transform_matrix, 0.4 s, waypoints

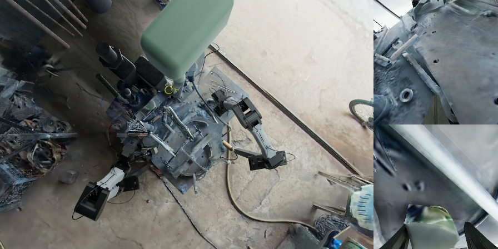R 358 -267 553, -2 -6 -100, 49 -87 5, 73. L 184 186 842, 23 -83 -50, -97 -17 -16, 0. Camera 212 0 2073, 5 0 -100, -16 -99 -1
right matrix: 0.870 0.492 -0.017 0.358 0.490 -0.869 -0.065 -0.267 -0.047 0.048 -0.998 0.553; gripper: 0.073
left matrix: -0.050 -0.972 0.230 0.184 -0.527 -0.170 -0.833 0.186 0.848 -0.163 -0.504 0.842; gripper: 0.000

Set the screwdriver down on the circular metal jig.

right matrix: 0.682 0.721 0.126 0.371 0.688 -0.690 0.225 -0.252 0.249 -0.066 -0.966 0.668; gripper: 0.064
left matrix: -0.059 -0.972 0.227 0.186 -0.524 -0.163 -0.836 0.179 0.850 -0.168 -0.500 0.835
